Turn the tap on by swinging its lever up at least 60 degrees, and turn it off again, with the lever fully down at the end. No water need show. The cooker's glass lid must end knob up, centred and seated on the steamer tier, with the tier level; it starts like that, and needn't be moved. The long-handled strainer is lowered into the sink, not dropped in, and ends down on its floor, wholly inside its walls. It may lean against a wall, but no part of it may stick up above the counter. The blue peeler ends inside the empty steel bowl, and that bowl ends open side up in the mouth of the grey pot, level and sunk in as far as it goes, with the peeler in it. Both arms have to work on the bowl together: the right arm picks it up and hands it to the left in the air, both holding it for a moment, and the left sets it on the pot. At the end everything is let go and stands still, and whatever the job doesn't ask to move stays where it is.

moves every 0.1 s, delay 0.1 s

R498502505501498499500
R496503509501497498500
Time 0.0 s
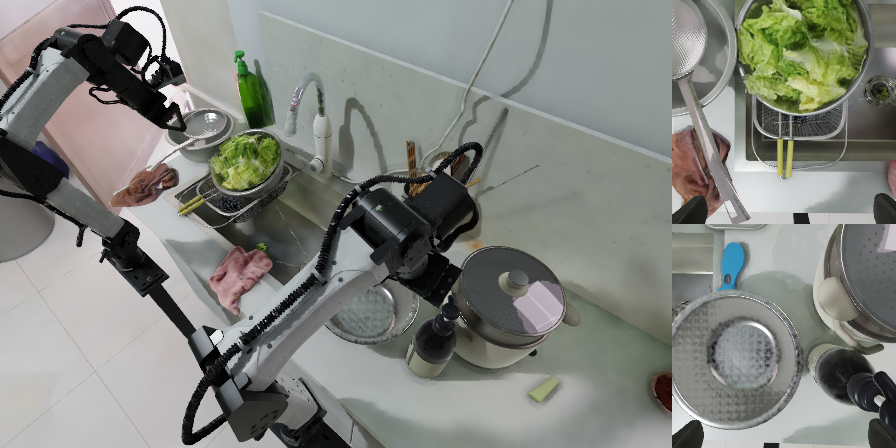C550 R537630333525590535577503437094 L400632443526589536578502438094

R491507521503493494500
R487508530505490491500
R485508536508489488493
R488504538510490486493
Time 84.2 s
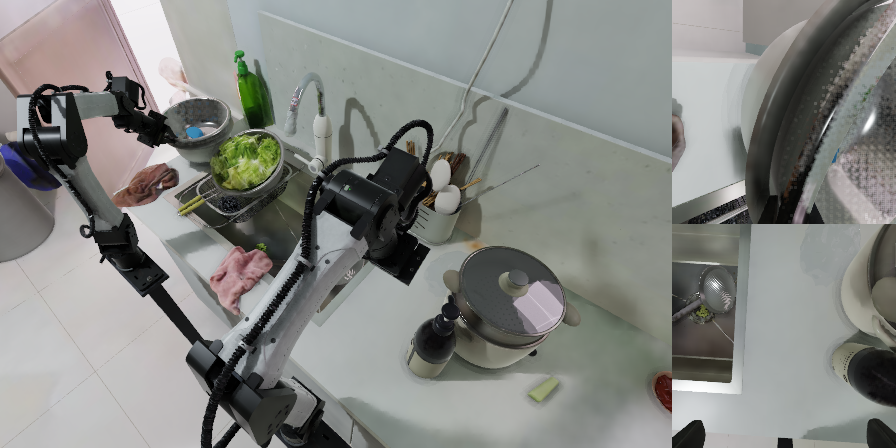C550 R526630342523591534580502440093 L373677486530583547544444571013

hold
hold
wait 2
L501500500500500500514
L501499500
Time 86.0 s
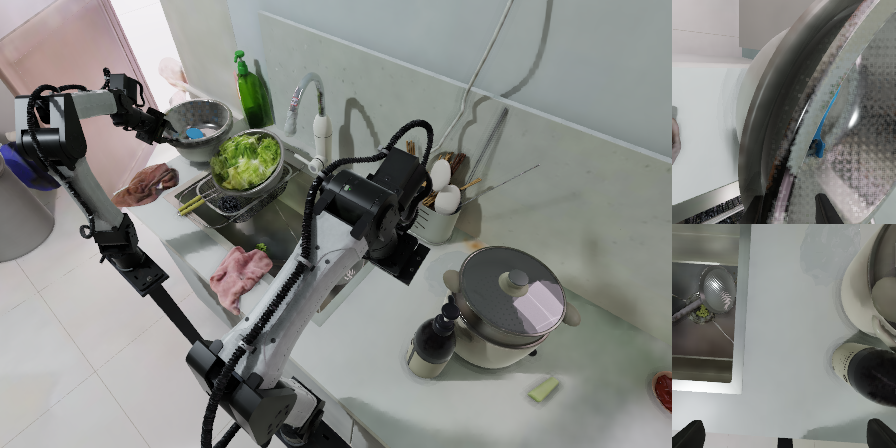C550 R526630342523591534580502440093 L372672486529582549543443570029

L489459476497501500514
L491456476497502500514
L495463477497503499514
L498473476495504499507
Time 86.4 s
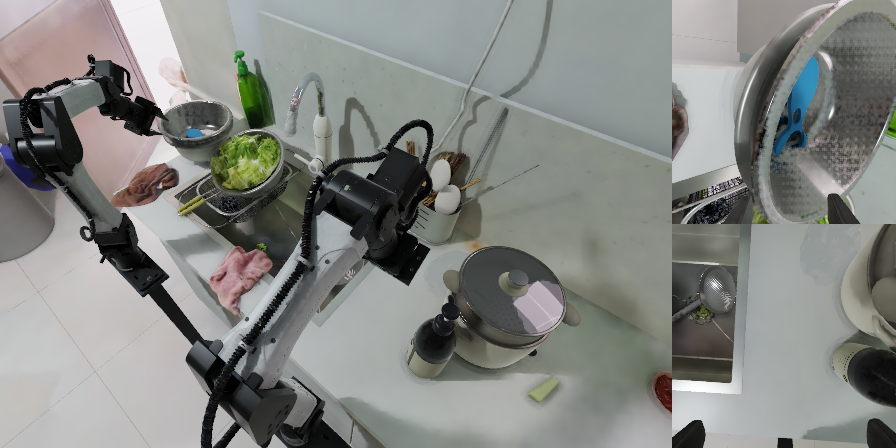C550 R526630342523591534580502440093 L369661485527581552542441569046

L500486478494504499500
L500492480494504499500
L501493483496503499500
L500493485497503499500
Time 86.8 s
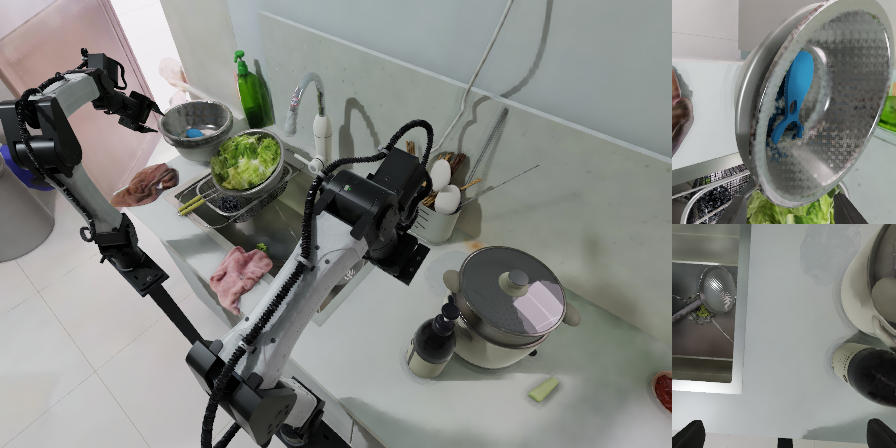C550 R526630342523591534580502440093 L369659483528582550543443570049

L500492486497503499500
L501492486497503499500
L501492488498502499500
L502495490
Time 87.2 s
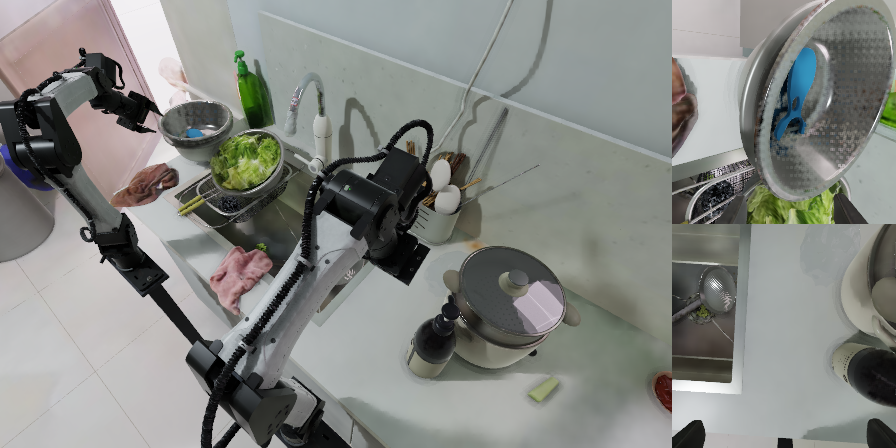C550 R526630342523591534580502440093 L368657481529582549543443570049

L501499493
L500503496
L500503499
L500502500
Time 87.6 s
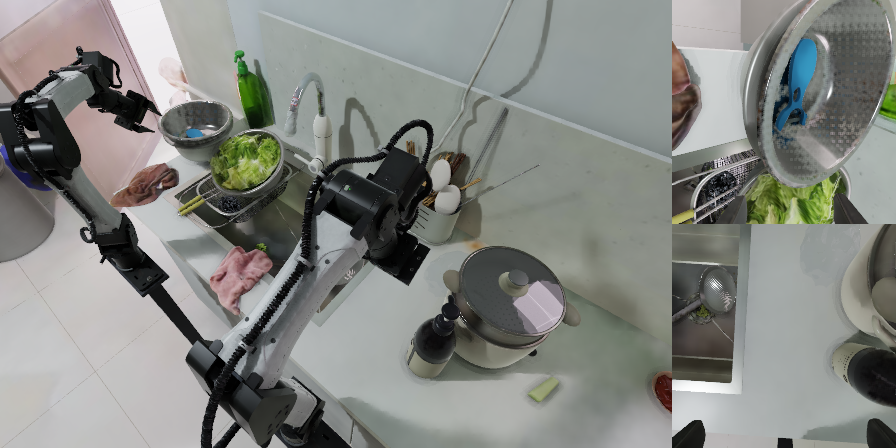C550 R526630342523591534580502440093 L369657479530583547544444570049

L500502501
L500502501
L500501501
L500501501
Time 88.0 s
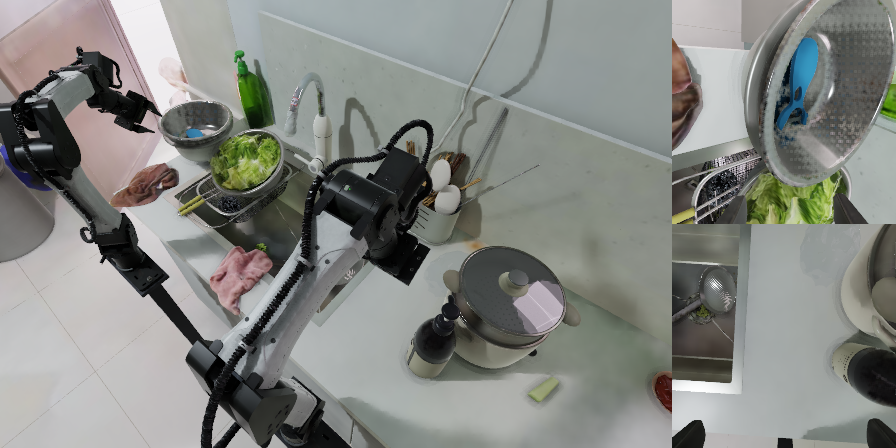C550 R526630342523591534580502440093 L369657479530583547544444570049

hold
hold
hold
hold
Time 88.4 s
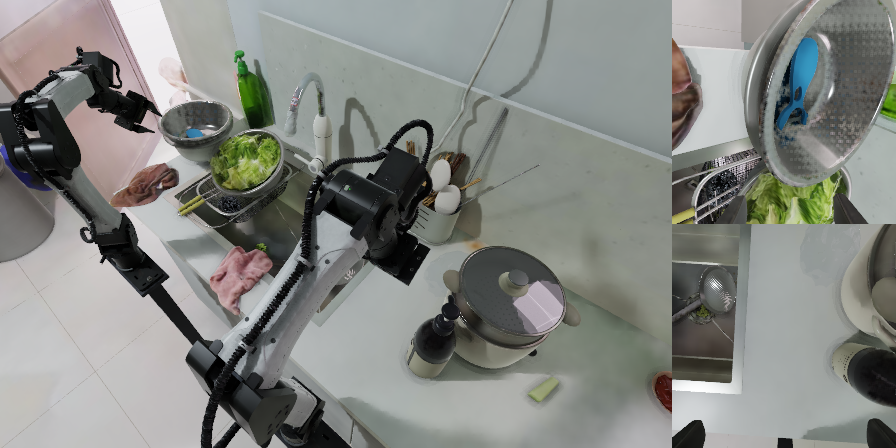C550 R526630342523591534580502440093 L369657479530583547544444570049

hold
hold
hold
hold
